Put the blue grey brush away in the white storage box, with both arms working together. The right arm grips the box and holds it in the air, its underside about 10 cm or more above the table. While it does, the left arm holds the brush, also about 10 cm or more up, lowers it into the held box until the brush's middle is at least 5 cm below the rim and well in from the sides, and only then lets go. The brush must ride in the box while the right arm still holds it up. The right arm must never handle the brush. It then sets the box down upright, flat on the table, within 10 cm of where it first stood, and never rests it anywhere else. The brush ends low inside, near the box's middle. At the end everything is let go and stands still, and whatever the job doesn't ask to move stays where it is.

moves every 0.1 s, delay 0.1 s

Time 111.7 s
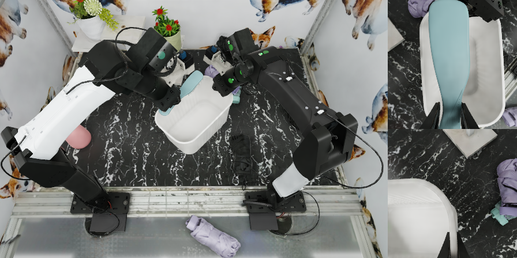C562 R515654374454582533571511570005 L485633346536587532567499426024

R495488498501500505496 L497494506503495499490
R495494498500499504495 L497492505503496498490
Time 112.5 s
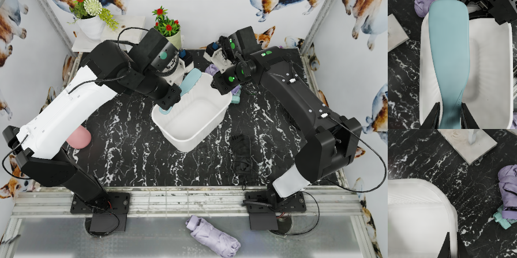C562 R514651374449579534570514570005 L485633348535587535571500429024

L498495499
L499497499
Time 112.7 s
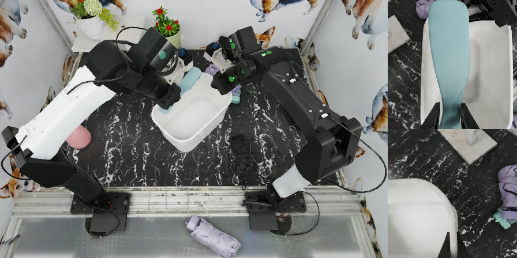C562 R514651374449579534570514570005 L484632348536586536571500429024

hold
hold
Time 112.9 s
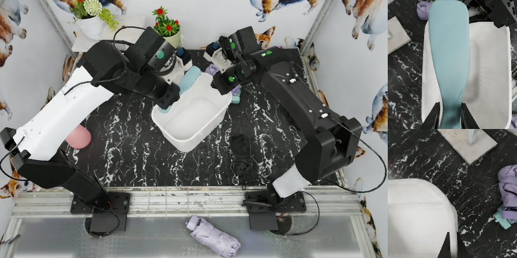C562 R514651374449579534570514570005 L484632348536586537571500429024

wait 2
L504511499498500503490
L507521499496500506490
L514544498493500511490
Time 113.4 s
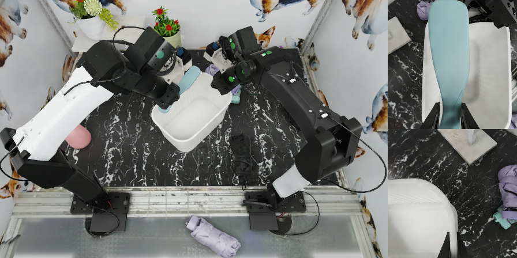C562 R514651374449579534570514570005 L484632348535586537571501430024

L519565498490499517490
L522584497488499517490
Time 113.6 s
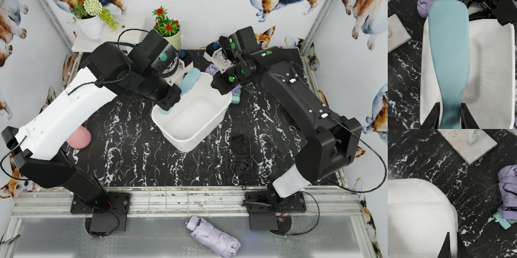C562 R514651374449579534570514570005 L486638347530589534571502430024

L521589499488499515490
L516580500491499508490
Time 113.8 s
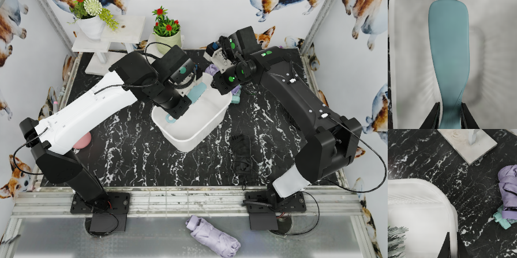C562 R514651374449579534570514570005 L489653346521594527571504430024

L516568502493499502490
L515551501496500498490
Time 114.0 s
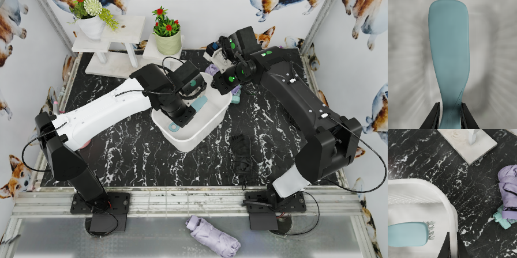C562 R514651374449579534570514570005 L490664346517596524572505430024

L515539501496500497490
L513524500497501497490
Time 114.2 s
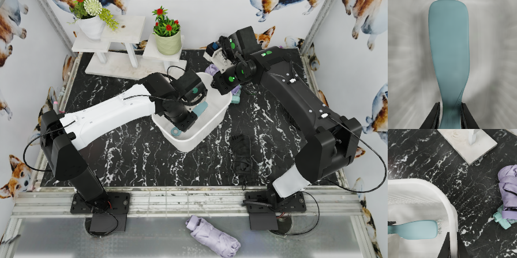C562 R514651374449579534570514570005 L491670347518596523572503431024

L510516499497501499490
L506513496497501500490
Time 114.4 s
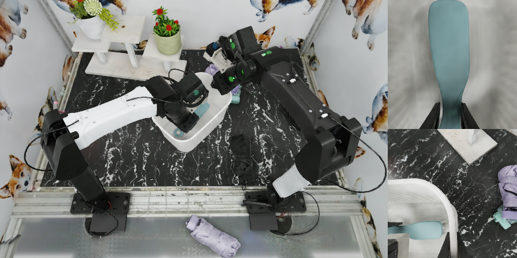C562 R514651374449579534570514570005 L493671348521595524572502431024

L503513495496501502490
L501514494495501503490
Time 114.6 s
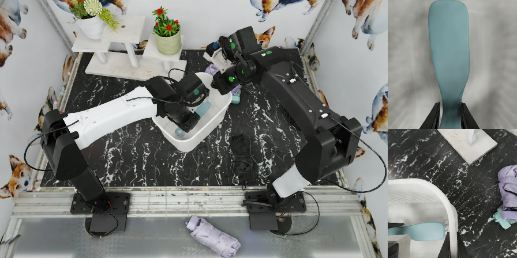C562 R514651374449579534570514570005 L493671348522594525572501431024

L500514493495501503490
L500512494496501503518
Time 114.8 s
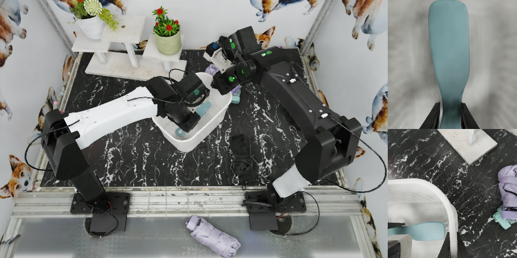C562 R514651374449579534570514570005 L494672348521595523572501431024

L499509495497501502518
L499504496498500502517
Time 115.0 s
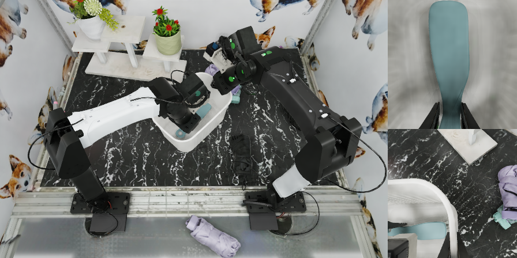C562 R514651374449579534570514570005 L494673347520595522572501430040

L498503497
L498502497
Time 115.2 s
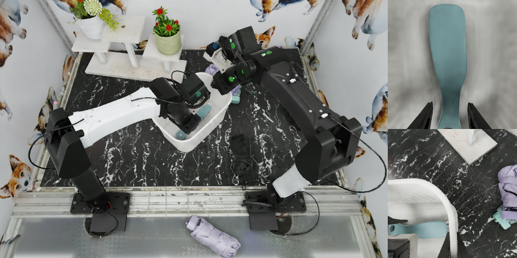C562 R514651374449579534570514570005 L494674347520596521572501430042

L498501499
hold
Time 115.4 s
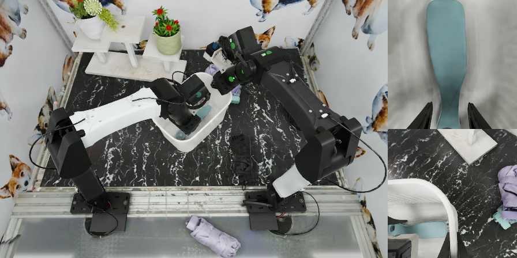C562 R514651374449579534570514570005 L493674347519596521572501430042

L498492500
L497483500502500501500
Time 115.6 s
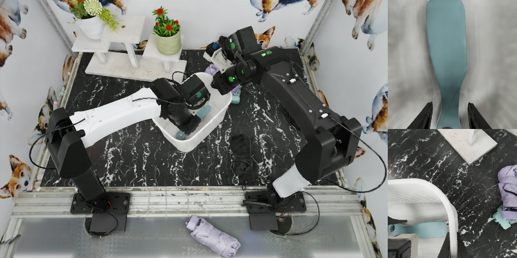C562 R514651374449579534570514570005 L493674346519596520572501430042

L495464501504500501500
L494447503506500501500
